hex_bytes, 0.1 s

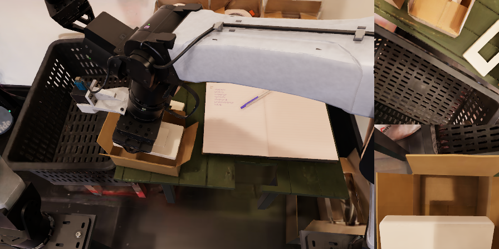R -112 435 252, -33 94 3, 18 3 98, 72. L -214 355 465, 30 94 14, 44 -1 -90, 41. Camera 550, -3 85 52, 100 4 0

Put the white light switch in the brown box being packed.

7E68048247F88508024CB800800800800800800935
